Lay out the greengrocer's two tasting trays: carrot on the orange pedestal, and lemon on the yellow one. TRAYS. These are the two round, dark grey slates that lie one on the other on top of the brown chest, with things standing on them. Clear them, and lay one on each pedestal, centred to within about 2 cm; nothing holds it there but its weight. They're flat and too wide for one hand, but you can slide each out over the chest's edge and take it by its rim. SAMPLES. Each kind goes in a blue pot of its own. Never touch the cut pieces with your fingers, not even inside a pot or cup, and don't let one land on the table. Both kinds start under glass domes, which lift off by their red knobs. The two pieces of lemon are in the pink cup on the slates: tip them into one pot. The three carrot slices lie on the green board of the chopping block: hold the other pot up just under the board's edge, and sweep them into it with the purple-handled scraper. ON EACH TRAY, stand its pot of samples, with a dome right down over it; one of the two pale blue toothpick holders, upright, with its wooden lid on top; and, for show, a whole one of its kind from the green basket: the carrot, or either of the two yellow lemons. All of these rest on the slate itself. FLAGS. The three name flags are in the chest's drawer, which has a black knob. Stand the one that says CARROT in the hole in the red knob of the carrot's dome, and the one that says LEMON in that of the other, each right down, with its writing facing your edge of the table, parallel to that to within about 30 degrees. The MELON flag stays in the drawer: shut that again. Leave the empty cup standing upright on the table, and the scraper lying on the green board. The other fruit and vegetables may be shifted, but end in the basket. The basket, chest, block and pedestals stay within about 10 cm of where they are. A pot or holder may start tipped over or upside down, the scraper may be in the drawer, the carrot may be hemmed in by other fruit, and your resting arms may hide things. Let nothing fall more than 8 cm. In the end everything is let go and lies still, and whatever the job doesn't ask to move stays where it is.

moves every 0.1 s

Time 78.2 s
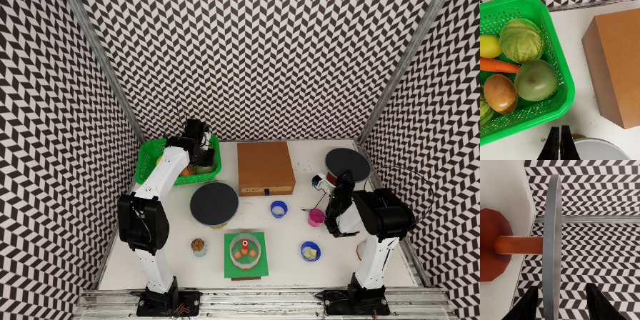C551 R609695385550501587500400501048 L466676393511588547599495487002

R494501488 L452543529479482500500
R487501476 L452544525479482500500
R481497464 L454545513478482500500
R479490459 L455545505478482500500
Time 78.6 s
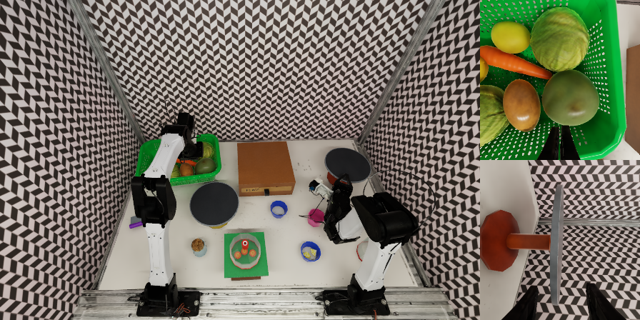C551 R604694379547502588500400503048 L451689406503594534600494506002

R489489471501503501500 L470532494482487500500
R499496483500505501500 L484520487487493500500
R506507492497505500500 L495509484491497500500
R506512494496504500500 L498504487494498500500
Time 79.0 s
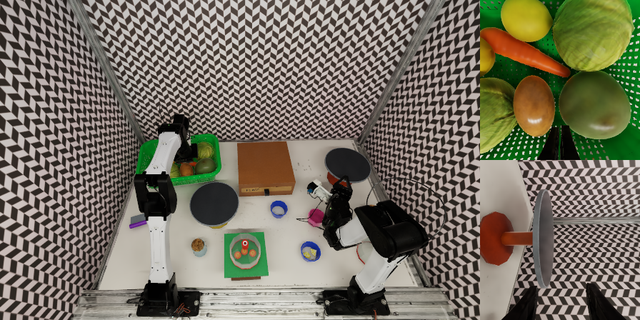C551 R601689374547499588500400499048 L445695406502597525599495513002

R505511495496503500500 L499503490496498500500
R505510495497503500500 L499502492497498500500
R504510495497502500500 L499502493497499500500
R503508497497501500500 L499502494
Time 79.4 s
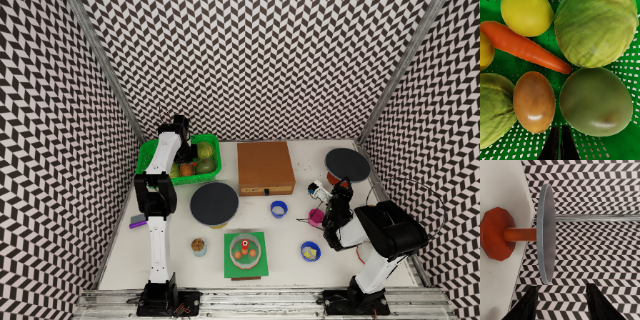C551 R602690373549501587501400501048 L445695405502597523599495515002

R501506499 L499502495
R500504500 L500501497
R499502500
hold
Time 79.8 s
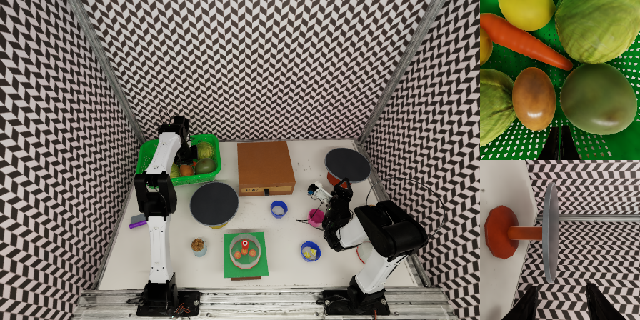C551 R602692373549502587501400502048 L445696404502598521599495515002

L500498501
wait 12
L497507510502500501500
L494516519
L494524521
L494535520501500500500
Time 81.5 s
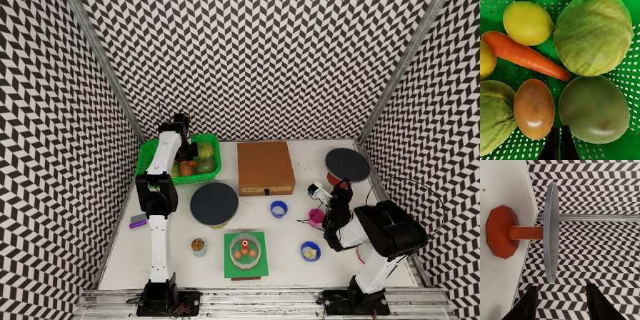C551 R602692373549502587501400502048 L445696408501597525599495515002

L494542511
L495541509
L493535507498500500510
L491532506498500501510
